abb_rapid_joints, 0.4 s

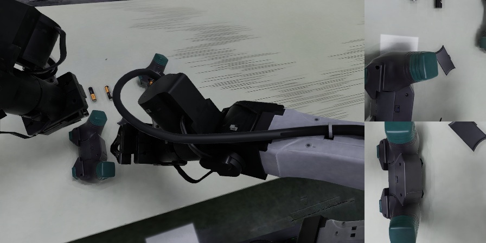R joints 46 84 50 -20 -3 52, 255 -36 108, 37 47 -80, 1 -86 -50, 83. L joints -34 100 78 -42 8 -47, 334 56 132, 28 -36 -89, 14 -90 41, 12. Camera 56 -9 562, 46 -24 -86, -25 -96 14
T_ROB_R: MoveAbsJ [45.5,83.9,50.1,-19.9,-2.9,52.3], vmax, fine, tool0;
T_ROB_R: g_MoveTo 83.4;
T_ROB_L: MoveAbsJ [-33.8,100.1,77.6,-42.2,8.5,-47.3], vmax, fine, tool0;
T_ROB_L: g_MoveTo 12.3;

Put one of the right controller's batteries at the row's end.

T_ROB_R: MoveAbsJ [32.3,82.4,51.8,-22.9,-13.9,38.7], vmax, fine, tool0;
T_ROB_R: g_MoveTo 84.0;
T_ROB_L: MoveAbsJ [-37.7,112.8,91.1,-44.6,8.7,-53.5], vmax, fine, tool0;
T_ROB_L: g_MoveTo 11.1;
